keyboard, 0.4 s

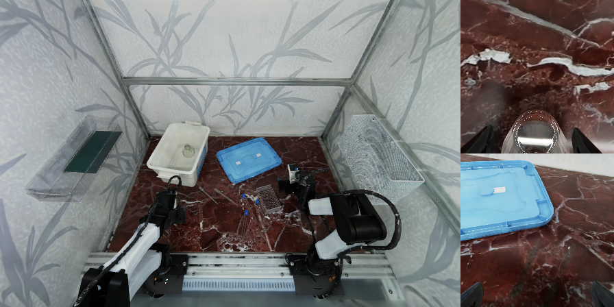R 295 820 523, -15 48 86, 98 -5 20, 95. L -257 858 352, -3 86 50, 100 1 4, 70. Camera 884, 0 77 64, 100 0 0

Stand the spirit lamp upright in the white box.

L> x15
